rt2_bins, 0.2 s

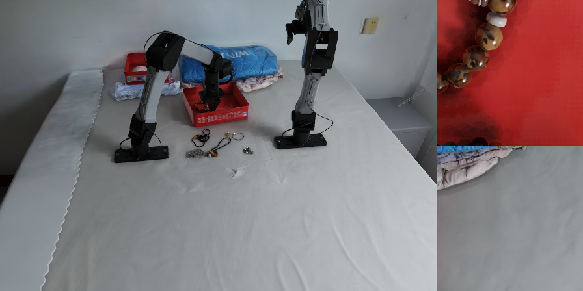R 277 -353 301, 47 2 -88, -1 -100 -2, 92. L 236 14 24, 0 0 -100, 16 -99 0, 9. Camera -1049 153 856, 78 -10 -62, -13 -99 0

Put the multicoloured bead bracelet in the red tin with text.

0 128 128 128 128 128 128 0 128 128 128 128 128 128 247
